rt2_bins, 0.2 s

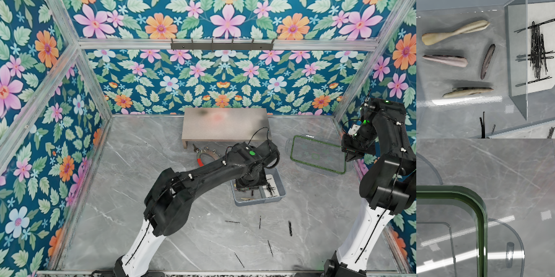R 384 -441 155, -2 1 -100, -34 -94 0, 1. L 293 -85 112, 17 -20 -97, 5 -98 21, 1. Camera -117 69 886, 63 0 -78, 0 -100 0

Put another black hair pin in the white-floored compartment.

0 128 128 128 128 128 128 255 137 97 121 120 119 126 255
